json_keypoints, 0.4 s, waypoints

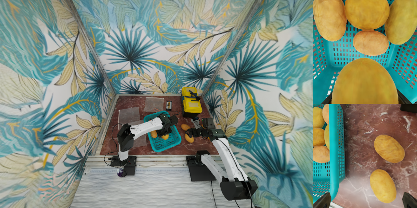R 192 -246 162, 41 33 -85, 27 -93 -24, 92. L 175 -21 146, 2 -8 -100, 42 -90 8, 65. Camera -107 58 905, 62 -2 -78, -1 -100 2
{"right": {"points": [142.6, -285.6, 264.3, 176.5, -193.1, 175.7, 207.0, -297.9, 149.1]}, "left": {"points": [172.3, -11.4, 265.5, 192.6, -59.2, 149.2, 156.5, 18.0, 142.6]}}

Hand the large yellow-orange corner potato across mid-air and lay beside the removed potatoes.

{"right": {"points": [134.4, -276.5, 270.3, 199.4, -174.3, 216.4, 216.2, -274.0, 165.9]}, "left": {"points": [230.1, -19.9, 294.6, 238.3, -88.5, 193.9, 219.1, -51.4, 177.1]}}
